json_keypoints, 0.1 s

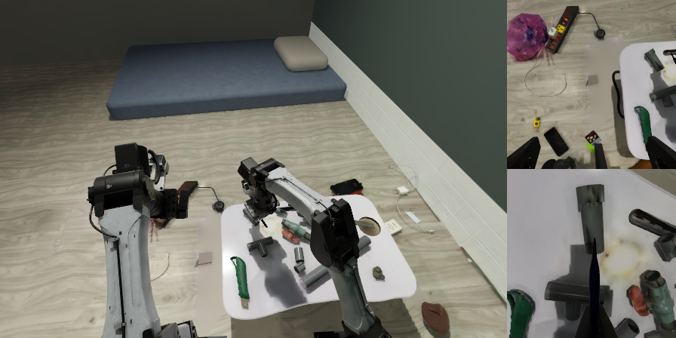R 373 14 105, 5 2 -100, 46 -89 1, 8. L 274 272 313, 48 -1 -88, -1 -100 1, 95. Camera -103 72 847, 69 -4 -72, -4 -100 2
{"right": {"points": [366.7, 12.3, 224.8, 366.5, 26.5, 104.9, 379.2, 2.0, 105.1]}, "left": {"points": [216.0, 273.8, 418.3, 273.3, 215.0, 313.7, 274.3, 329.5, 312.6]}}

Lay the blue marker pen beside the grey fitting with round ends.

{"right": {"points": [348.9, -33.5, 226.4, 351.7, -20.1, 106.6, 362.3, -40.9, 106.8]}, "left": {"points": [216.0, 273.8, 418.4, 273.2, 214.9, 313.8, 274.3, 329.5, 312.7]}}
